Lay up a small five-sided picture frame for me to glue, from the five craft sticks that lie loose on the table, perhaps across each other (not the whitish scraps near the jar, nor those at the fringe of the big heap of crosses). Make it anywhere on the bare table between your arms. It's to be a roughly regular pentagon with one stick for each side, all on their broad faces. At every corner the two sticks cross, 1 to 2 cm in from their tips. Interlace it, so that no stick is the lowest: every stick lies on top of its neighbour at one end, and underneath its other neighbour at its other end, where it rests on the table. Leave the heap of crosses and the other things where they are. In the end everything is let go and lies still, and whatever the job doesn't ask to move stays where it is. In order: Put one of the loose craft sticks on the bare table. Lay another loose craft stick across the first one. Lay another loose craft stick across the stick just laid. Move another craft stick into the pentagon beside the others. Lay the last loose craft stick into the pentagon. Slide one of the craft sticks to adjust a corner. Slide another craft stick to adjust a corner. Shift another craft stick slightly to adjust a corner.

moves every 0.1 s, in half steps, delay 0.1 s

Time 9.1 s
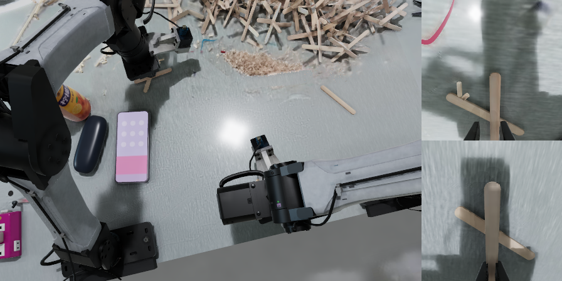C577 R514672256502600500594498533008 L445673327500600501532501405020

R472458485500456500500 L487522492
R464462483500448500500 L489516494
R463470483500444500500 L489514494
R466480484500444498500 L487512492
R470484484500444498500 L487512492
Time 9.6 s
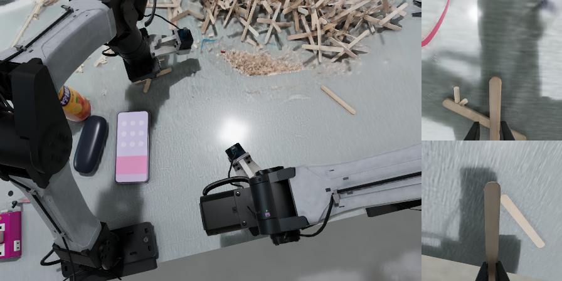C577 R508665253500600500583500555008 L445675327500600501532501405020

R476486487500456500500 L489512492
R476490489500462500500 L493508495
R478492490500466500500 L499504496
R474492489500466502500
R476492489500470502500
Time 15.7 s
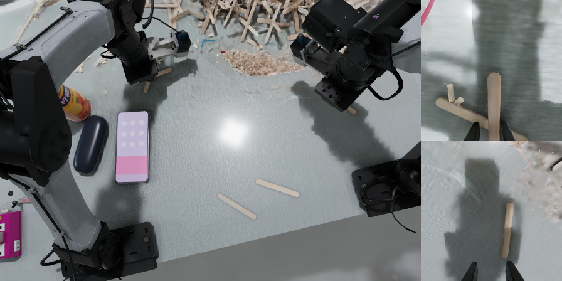C577 R543663306501600500569499573027 L443676326499600499533500405020

R509502516 L500510498
R510502514 L500510498
R506500511499502504500 L500510498
R503500507 L498510498
L498510498
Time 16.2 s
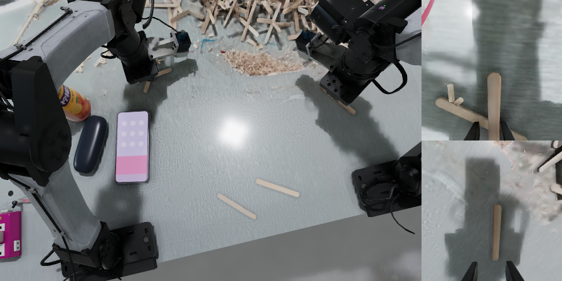C577 R546664309501600500569499572027 L443676326499600499533500405020

L498510498
L500510498
L500510498
L500510498
R496498499 L500508498
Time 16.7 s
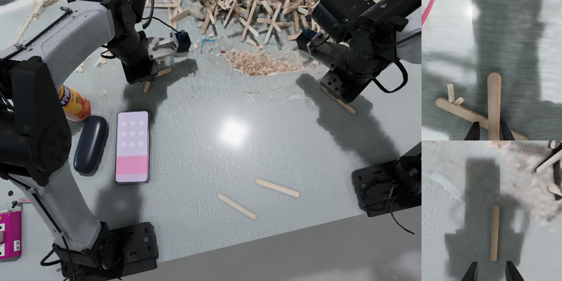C577 R546664309501600501569499572027 L443676326499600499533500405020

R498498500 L500510498
R496498499 L498510498
R498498500 L498510498
L498510498
L500510498
L500508498
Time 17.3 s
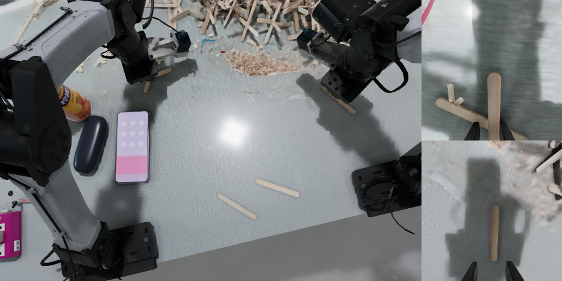C577 R546664309501600500569500572027 L443676326499600499533500405020

L500508498
L500506498
L498506498500500500487
L498506498498500500487
L498502498498500500494
L501498496
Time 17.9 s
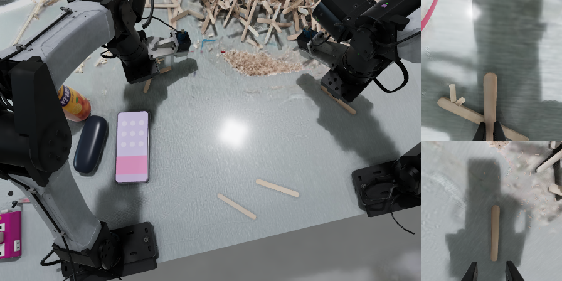C577 R546664309500600500569500572027 L443676327499600500533500405009

L501472496
L501446496
L511434484498508500500
L523428484504518499500
L538424472509534498500
L550420461511546498500
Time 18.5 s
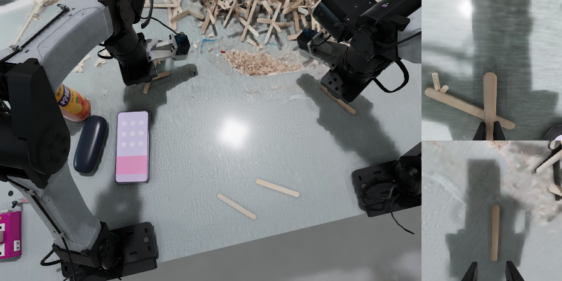C577 R546664309500600500569500572027 L443672323498600495530495405009

L555430447509554498500
L551442442507556497500
L547454444507556497500
L547462446507556497500
L549466446509558496500
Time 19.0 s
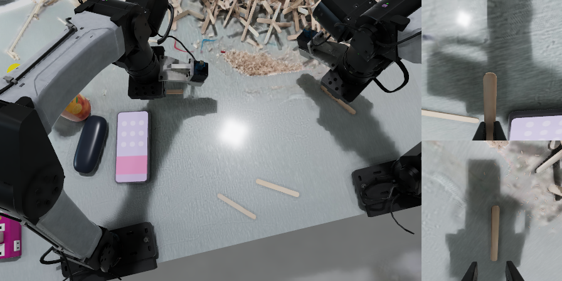C577 R546664309500600500569500572027 L453665311498600495497495400009

L550468448509558496500
L550470450509558496500
L553470455511558494500
L552474453511558494500
L552474453512556492500
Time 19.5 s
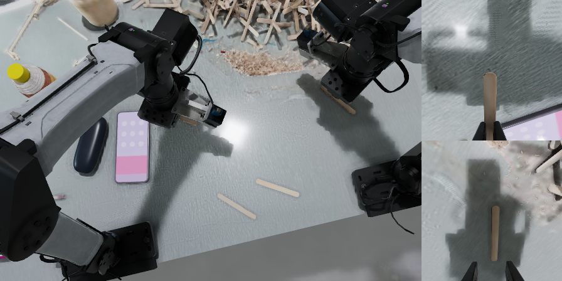C577 R546664309500600500569500572027 L462664297496600494461493408009

L553476455512556492500
L555478455510556492500
L556480453510556492500
L556482453510556492500
L556482451510556492500
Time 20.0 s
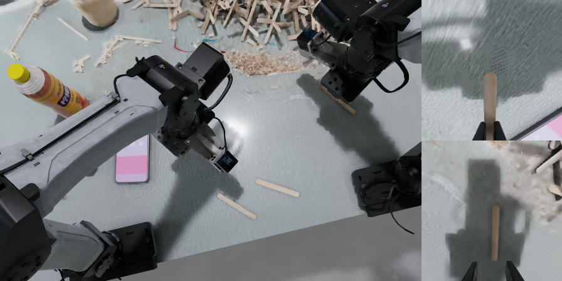C577 R546664309500600500569500572027 L471663284496600495431493428009

L553484455508552491500
L542482473508538491500
L535484478508532491500
L534486482508530489500
L535486478508530489500
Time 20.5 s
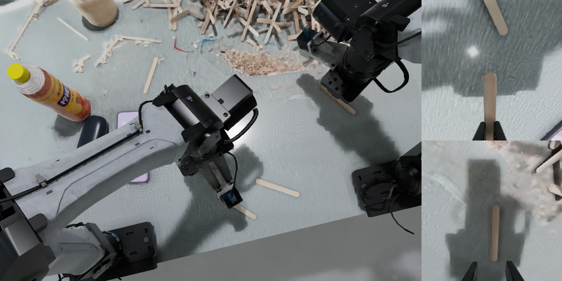C577 R546664309500600500569500572027 L478664275495600496414494450009

L534486482508526489500
L528482491508518489500
L525482495508514489500
L523482496508514491500
L523484494506514491500
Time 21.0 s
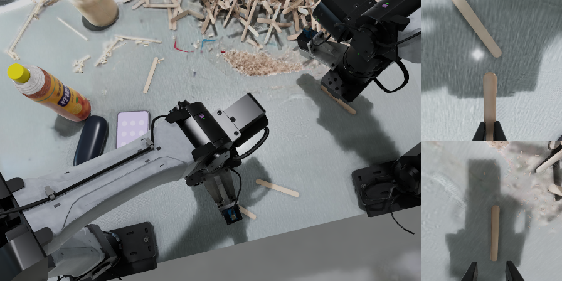C577 R546664309500600500569500572027 L481665270495600497408494462009

L525484495506514491500
L524486492506514491500
L521486494506512491500
L518486499505508493500
L516482503506506491500
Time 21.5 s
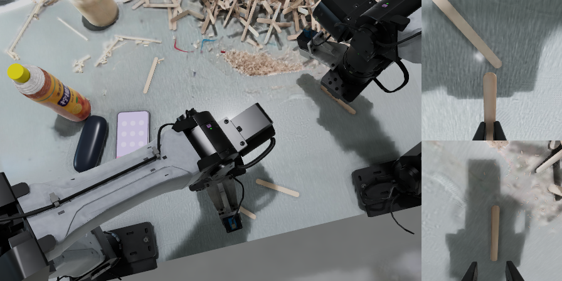C577 R546664309500600500569500572027 L483666268495600497405495469009

L515482507506504491500
L515482507506504491500
L515482505505502493500
L513482505505502493500
L511486504505502495500
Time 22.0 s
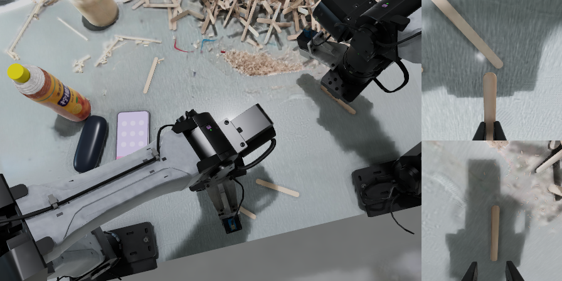C577 R546664309500600500569500572027 L483665268497600498405496470009

L509488506
L507492505
L505496505
L503496505
hold
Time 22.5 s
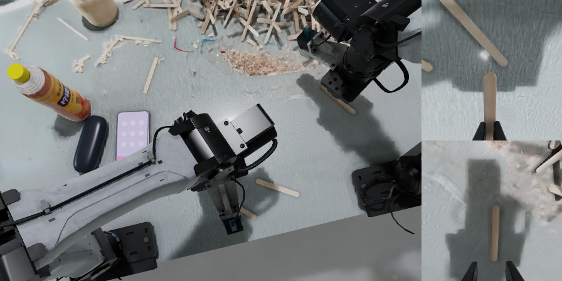C577 R546664309500600500569500572027 L485664268499600500404499471009

hold
hold
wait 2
R504522499 L496520491496500499500
R509540498 L495534483
R513552494 L492546476494498499500
